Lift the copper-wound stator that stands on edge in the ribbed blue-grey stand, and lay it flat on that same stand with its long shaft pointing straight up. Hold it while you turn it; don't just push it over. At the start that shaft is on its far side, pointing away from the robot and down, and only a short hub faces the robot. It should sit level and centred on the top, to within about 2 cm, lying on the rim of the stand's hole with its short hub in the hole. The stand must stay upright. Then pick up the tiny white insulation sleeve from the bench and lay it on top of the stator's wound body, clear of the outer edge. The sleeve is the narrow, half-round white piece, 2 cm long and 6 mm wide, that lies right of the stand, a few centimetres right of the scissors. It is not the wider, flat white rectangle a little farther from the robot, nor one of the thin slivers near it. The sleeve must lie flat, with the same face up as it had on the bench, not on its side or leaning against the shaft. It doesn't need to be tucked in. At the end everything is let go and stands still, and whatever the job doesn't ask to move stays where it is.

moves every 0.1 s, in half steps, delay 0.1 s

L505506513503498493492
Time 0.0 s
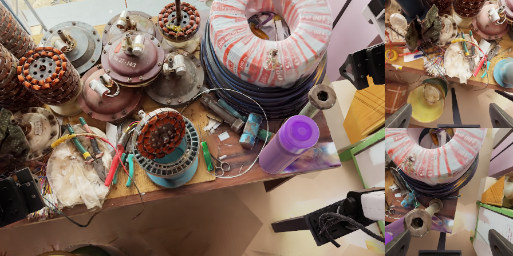C571 R587645336482587546593500537094 L417639267486590541595501530094

L509512528506496483492
L518522550512492470487
L525530569514488460491
L534532578517488453487
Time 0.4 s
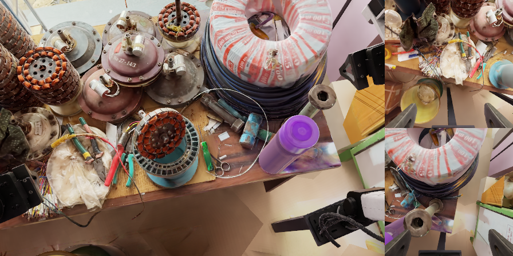C571 R587645336482587546593500537094 L419643271494590542594491534078

L537530581519486449491
L540526580517486449487
L542524579516486448491
L545524578514488447487
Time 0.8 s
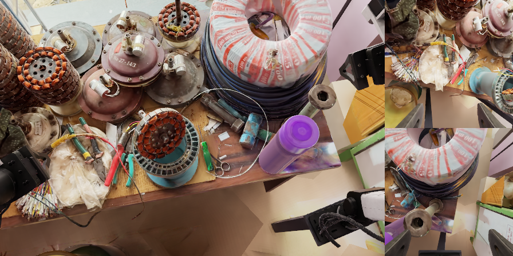C571 R587645336482587546593500537094 L423649282511587547586468540061

L547524575513488444491
L550524572511488443487
L551522570508490444491
L554522569506492443487
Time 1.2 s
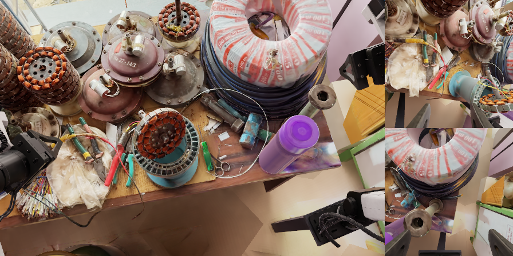C571 R587645336482587546593500537094 L429655291529581551572446544045

L555522567505492443492
L559524563500494443489
L562522560498496442493
L565522559496498443500
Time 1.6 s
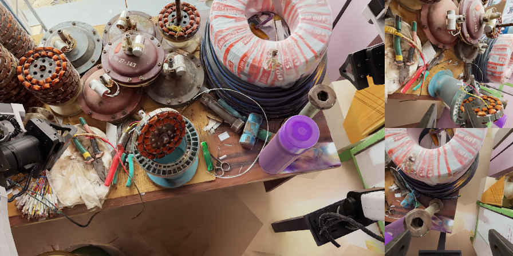C571 R587645336482587546593500537094 L436661300546572552554431548030

L567524555494498442500
L570528553492500441500
L575530553489504442500
L575528548490506447500
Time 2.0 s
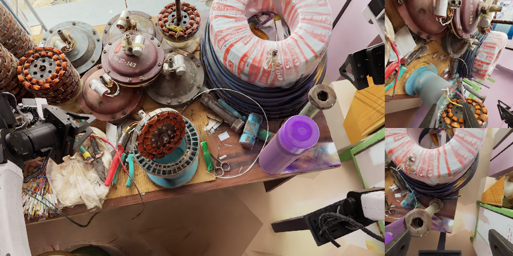C571 R587645336482587546593500537094 L446667307562561549535422553030

L576528546490510451500
L569522537493510459500
L563522531495512464500
L551514524497510474500
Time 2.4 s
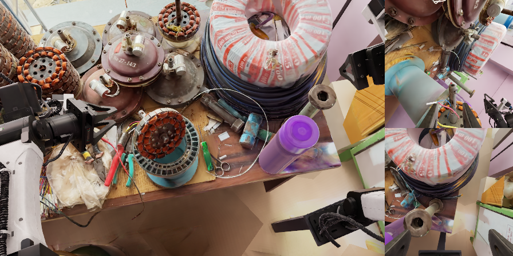C571 R587645336482587546593500537094 L455673314575551543522420556030

L541512517497510479500
L528506511499506484500
L517500506500504487500
L512496503501504489500
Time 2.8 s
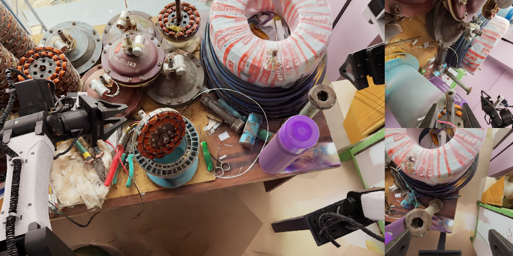C571 R587645336482587546593500537094 L459675316578548540519420557030

L511498501500504491500
L511500501500504491500
L511500501499504493500
L509500500499504493500
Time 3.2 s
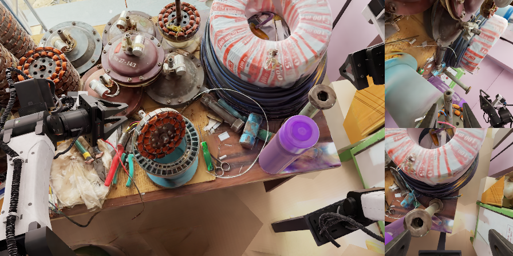C571 R587645336482587546593500537094 L460675316579546540518420557030

L507500499
L504496500
L503496499
hold
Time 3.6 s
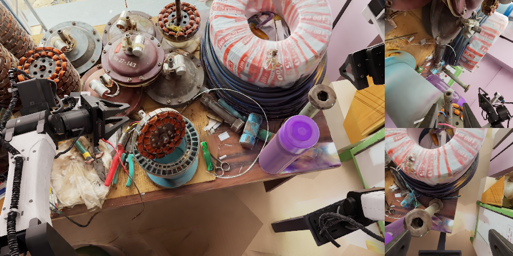C571 R587645336482587546593500537094 L460675316581544539517419557030

hold
hold
L516502499499504502500
L530508496497508501500
L537514502497510501500
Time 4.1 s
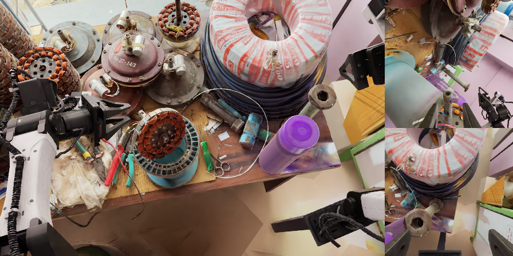C571 R587645336482587546593500537094 L462675316582544537518419556030

L532518506496508500500
L526520510496508500500
L524516515497506501500
L522510515499506502500
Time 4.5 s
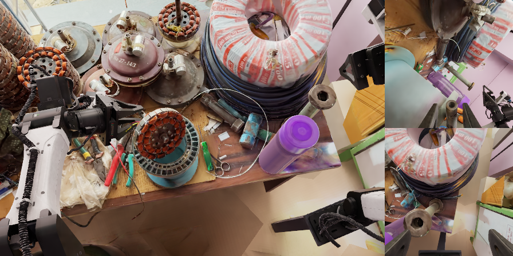C571 R587645336482587546593500537094 L468679317584544531520421558030

L519508511
L510504511501502503500
L507502510
L506502507
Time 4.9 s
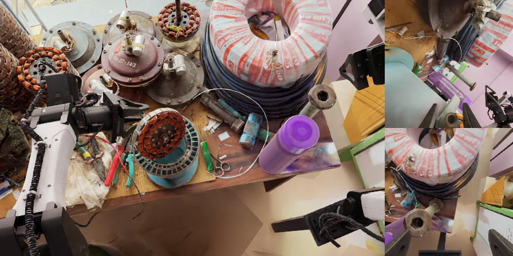C571 R587645336482587546593500537094 L470680318585545529522421557030

L504500506
L505494509499496502500
L507486514501494503500
L507478514511494510500
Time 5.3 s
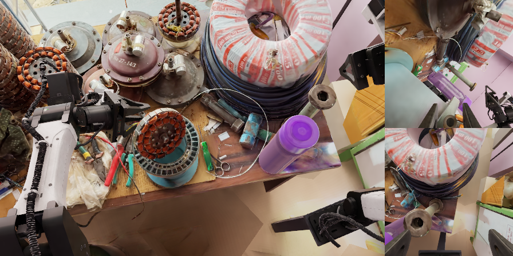C571 R587645336482587546593500537094 L471680318585545529521421558030

L508470511521494516500
L507462503531494523500
L505452498537494528500
L509448491538494527493
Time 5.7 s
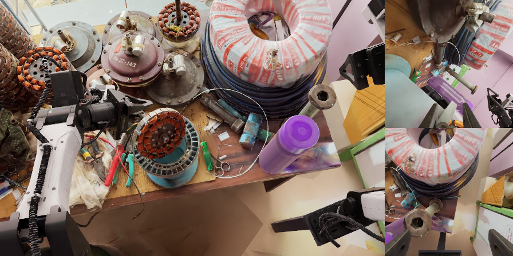C571 R587645336482587546593500537094 L472679320581547534526419552030

L515448487538496522493
L520448485533500515495
L523450484529502509500
L520456485522502504500
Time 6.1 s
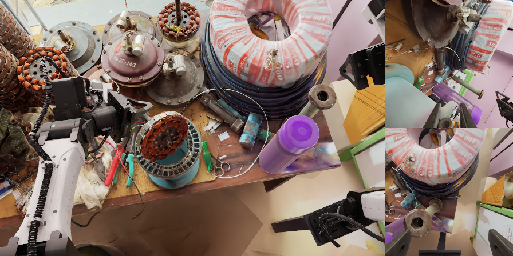C571 R587645336482587546593500537094 L473676318575551542534416542023

L513464491516500503500
L507470494513500501500
L506472496511500501500
L507472494511500501500
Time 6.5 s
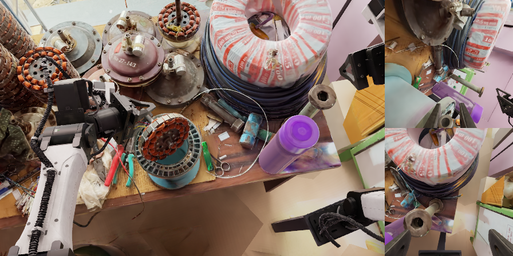C571 R587645336482587546593500537094 L474675318575550543535415539023

L506472496513498501500
L506474496510500502500
L502480501508498502500
L496488505506498501500
